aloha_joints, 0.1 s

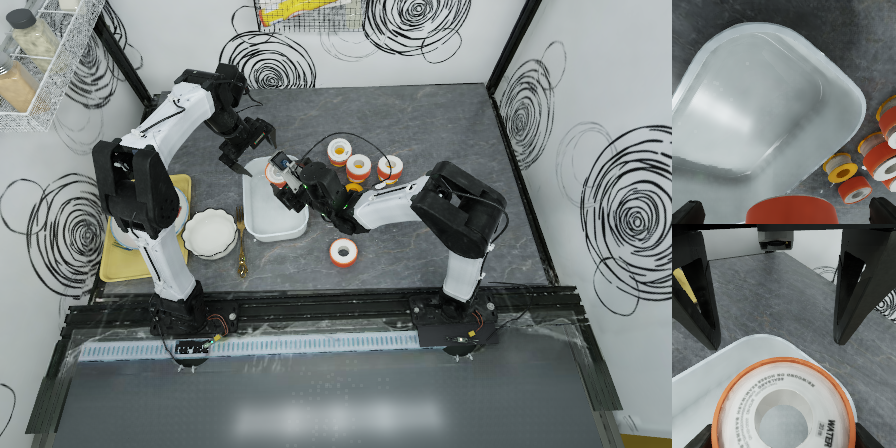R joints 55 103 50 33 12 -8, 311 88 137, 68 64 -34, 72 -66 20, 70. L joints -17 110 98 -72 17 -63, 357 149 146, 3 -31 -95, 72 -65 23, 90. Camera -191 -21 841, 46 -2 -89, -4 -100 0
[-0.289, 1.919, 1.705, -1.251, 0.300, -1.107, 1.00, 0.961, 1.790, 0.869, 0.568, 0.213, -0.138, 0.78]

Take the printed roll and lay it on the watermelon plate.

[-0.289, 1.919, 1.705, -1.251, 0.300, -1.107, 1.00, 0.968, 1.829, 0.872, 0.559, 0.229, -0.177, 0.32]
